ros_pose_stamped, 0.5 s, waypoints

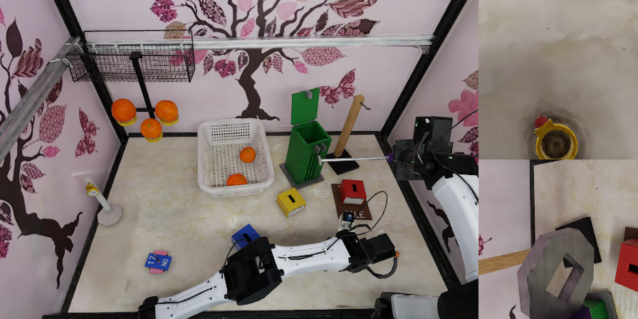R 359 -373 292, 69 -25 -68, -71 -3 -71, 24. L 205 -234 38, 50 -18 -85, -24 -97 6, 45. Camera -139 77 873, 65 -1 -76, -2 -100 -1
right_pose: {position: {x: 0.3585, y: -0.3734, z: 0.2918}, orientation: {x: -0.625, y: 0.671, z: -0.355, w: 0.184}}
right_gripper: {position: 0.0239}
left_pose: {position: {x: 0.2055, y: -0.2343, z: 0.0379}, orientation: {x: 0.954, y: -0.110, z: 0.271, w: 0.062}}
left_gripper: {position: 0.0452}

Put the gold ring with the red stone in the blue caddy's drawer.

right_pose: {position: {x: 0.3585, y: -0.3734, z: 0.2917}, orientation: {x: -0.625, y: 0.671, z: -0.355, w: 0.184}}
right_gripper: {position: 0.0000}
left_pose: {position: {x: 0.2195, y: -0.2401, z: 0.0194}, orientation: {x: 0.955, y: -0.109, z: 0.266, w: 0.071}}
left_gripper: {position: 0.0461}
